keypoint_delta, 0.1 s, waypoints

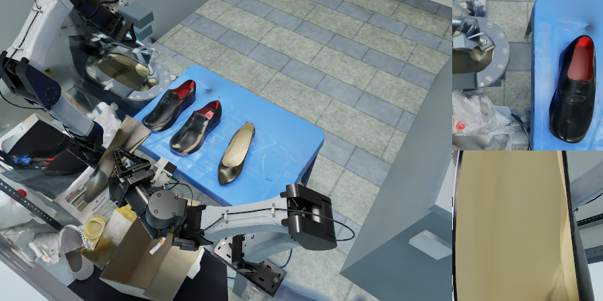R -233 599 357, -62 -19 76, -43 89 -14, 63. L -307 625 822, 29 87 40, 83 -2 -56, 92. Camera 943, 2 84 54, 100 -2 0

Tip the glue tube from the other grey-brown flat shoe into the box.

R519517515482551500533485519 L500500500500500500500500500
